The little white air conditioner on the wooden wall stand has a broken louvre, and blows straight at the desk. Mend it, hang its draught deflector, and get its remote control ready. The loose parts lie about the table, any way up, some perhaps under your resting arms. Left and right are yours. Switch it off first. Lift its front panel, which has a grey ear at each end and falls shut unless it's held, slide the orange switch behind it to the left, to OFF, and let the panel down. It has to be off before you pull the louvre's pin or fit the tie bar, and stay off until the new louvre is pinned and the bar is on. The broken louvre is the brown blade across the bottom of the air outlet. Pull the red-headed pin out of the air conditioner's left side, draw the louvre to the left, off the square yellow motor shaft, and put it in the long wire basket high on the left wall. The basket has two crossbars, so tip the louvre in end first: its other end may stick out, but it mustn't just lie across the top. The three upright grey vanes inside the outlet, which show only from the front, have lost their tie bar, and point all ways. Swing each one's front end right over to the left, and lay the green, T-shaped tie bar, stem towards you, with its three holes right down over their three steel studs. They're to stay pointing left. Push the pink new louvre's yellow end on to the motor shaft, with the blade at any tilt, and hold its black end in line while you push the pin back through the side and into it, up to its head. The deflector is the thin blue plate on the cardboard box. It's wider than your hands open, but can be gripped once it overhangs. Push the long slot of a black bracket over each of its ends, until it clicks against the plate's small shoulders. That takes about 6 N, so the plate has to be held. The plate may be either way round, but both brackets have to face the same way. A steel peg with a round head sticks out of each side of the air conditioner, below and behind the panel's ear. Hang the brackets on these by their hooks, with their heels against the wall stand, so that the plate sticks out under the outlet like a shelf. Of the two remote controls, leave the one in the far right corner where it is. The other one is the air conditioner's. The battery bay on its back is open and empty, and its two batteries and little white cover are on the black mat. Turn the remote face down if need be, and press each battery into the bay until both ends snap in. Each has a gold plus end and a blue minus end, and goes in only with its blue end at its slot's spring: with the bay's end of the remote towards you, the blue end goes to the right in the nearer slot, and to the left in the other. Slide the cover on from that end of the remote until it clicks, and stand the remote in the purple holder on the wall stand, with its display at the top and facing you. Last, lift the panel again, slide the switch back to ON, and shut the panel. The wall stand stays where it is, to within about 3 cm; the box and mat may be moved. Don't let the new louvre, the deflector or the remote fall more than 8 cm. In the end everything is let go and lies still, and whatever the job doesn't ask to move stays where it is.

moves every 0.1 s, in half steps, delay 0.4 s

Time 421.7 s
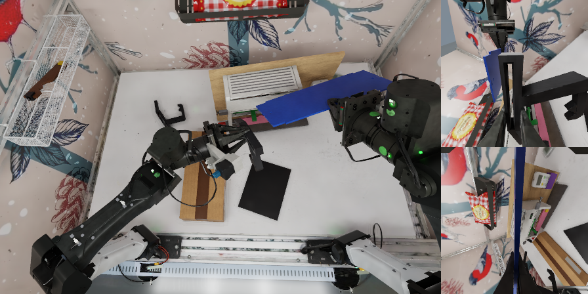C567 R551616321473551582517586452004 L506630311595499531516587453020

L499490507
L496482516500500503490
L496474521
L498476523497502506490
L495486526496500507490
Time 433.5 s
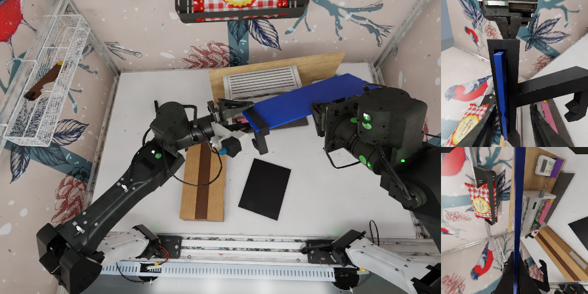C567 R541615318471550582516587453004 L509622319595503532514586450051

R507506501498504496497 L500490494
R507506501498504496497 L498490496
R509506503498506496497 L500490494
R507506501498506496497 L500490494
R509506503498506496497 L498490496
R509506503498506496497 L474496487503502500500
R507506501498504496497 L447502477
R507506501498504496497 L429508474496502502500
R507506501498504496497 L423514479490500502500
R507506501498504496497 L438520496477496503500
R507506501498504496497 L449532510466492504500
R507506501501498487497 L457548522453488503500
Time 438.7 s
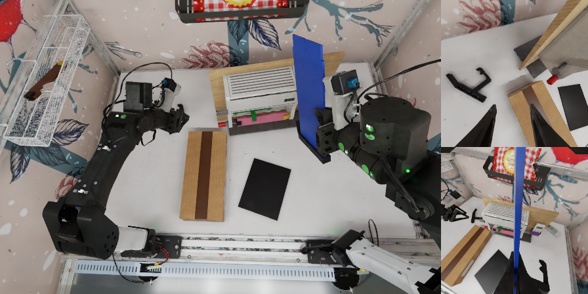C567 R543615315473549583594494534004 L453668347541576551588483455051

R501504499 L497506503
L501506501
L503502500
hold
hold
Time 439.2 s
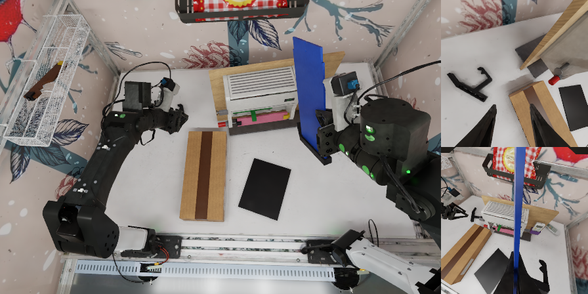C567 R543616314473550582594494534004 L452669348540576551588483456051

L504500498
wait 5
R500500500504492487497 L488514510489490500500
R500500500508484474497 L474528522477478501500
R499500499512478462497 L460540531470466502500
R499500499514474456497 L450548530466460504500
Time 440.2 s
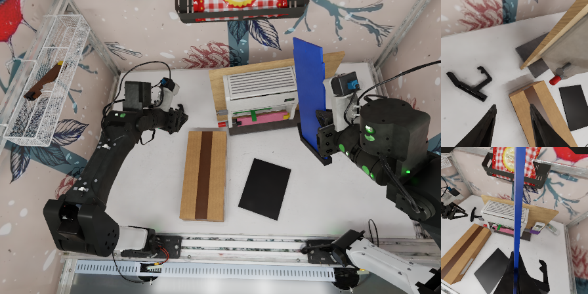C567 R543616314473550582594494534004 L452669348540576550588482456051

R499500499514472453497 L447548524463458507500
R500500500516470452497 L445546525463456507500
R500500500516470449497 L444546524462456508500
R500498500516470449497 L443550523462454508500
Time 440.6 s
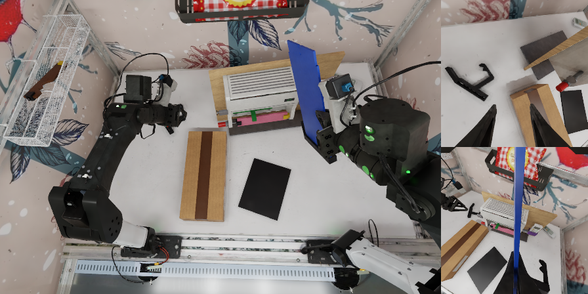C567 R543616314473550582589480541004 L449674353536582545592477469051

R500498500516470449497 L443552520462454511500
R500498500517470450497 L442554517461454512500
R499498504516470452497 L442554514461454512500
R497500509514468450497 L439556511461454512500
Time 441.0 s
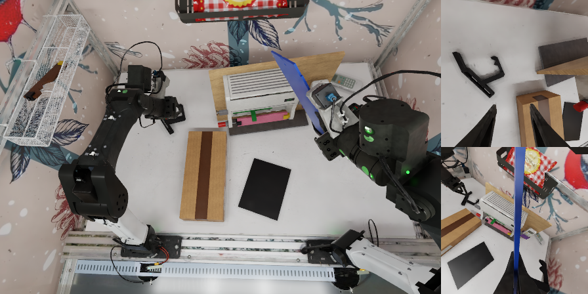C567 R543616314473551582574456551004 L441680361525590537597475496051

R496492513519470451497 L439558506459454514500
R492482514521468454497 L439560500458454515500
R493478513521468454497 L445558494459456514500
R495476514522470457497 L449554484462460514500
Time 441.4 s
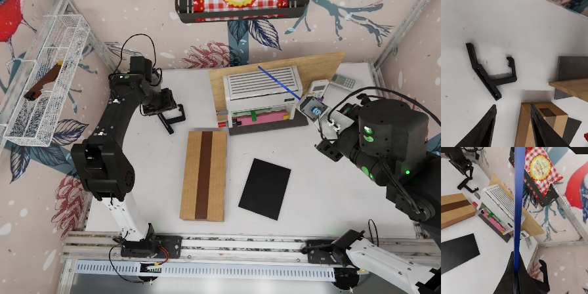C567 R543616314473551582557440556004 L435686367517594528596477517051

R493476513519476468497 L460540476468470514500
R493474513519476468497 L465532473472476512500
R493474513520476470497 L470528474475480512500
R495472514518478475497 L474526475478484512500
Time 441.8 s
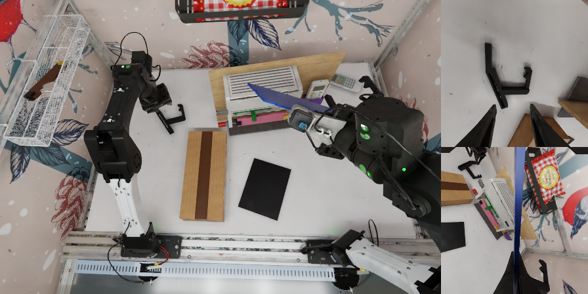C567 R543617315474552581532426559004 L428694372510598517591484539051

R495472514518478475497 L474528472478486512500
R493474516518478473497 L475528471478486509500
R490472513515482481497 L478522474480490509500
R492472512515482484497 L478522474482490510500
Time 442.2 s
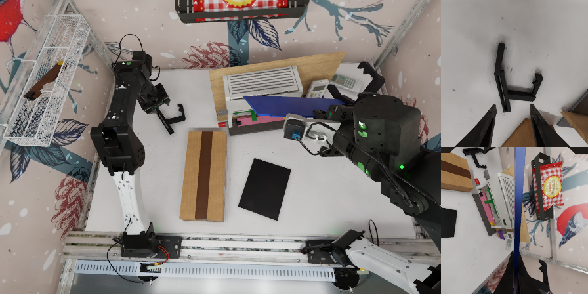C567 R543617316474553581513419557004 L425697373506599511586489549051

R493470510517484485497 L478522474482490510500
R495470511517484485497 L481520474483492509500
R495470511515486487497 L482518475486496509500
R495472511514488491497 L484516474486498509500
